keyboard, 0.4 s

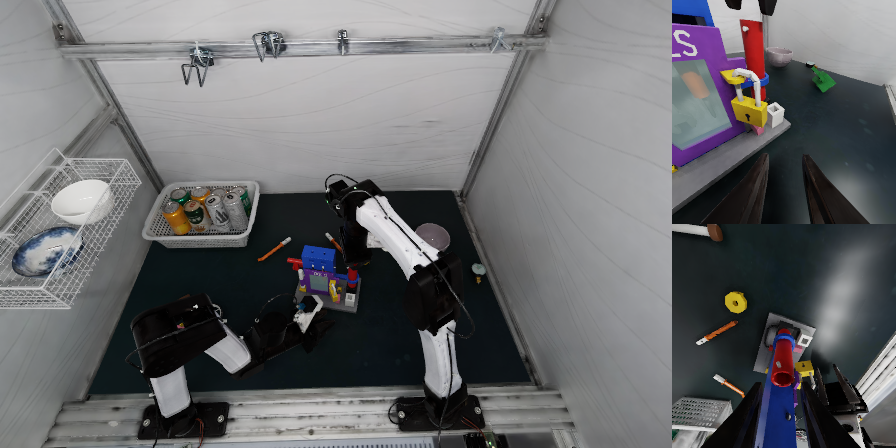R 43 708 476, -1 100 2, 17 2 -99, 38. L -30 821 360, 80 29 53, 58 -10 -81, 33. Camera 879, 0 76 65, 100 1 0

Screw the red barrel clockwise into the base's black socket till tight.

L> x1
